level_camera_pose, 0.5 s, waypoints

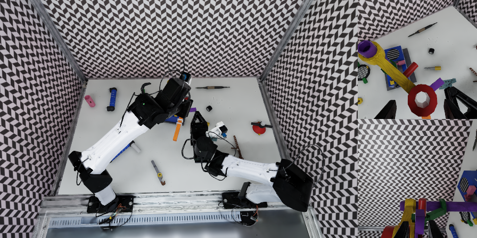R 91 683 405, -3 1 100, 4 100 0, 24. L 25 597 419, 33 67 66, 89 1 -46, 57. Camera 943, 2 87 49, 100 -2 0
R523671351497501600504600500024 L506649355533567566589501454057

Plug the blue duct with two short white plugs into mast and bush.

R530672351488513598523597490024 L492648365521573565590513457057
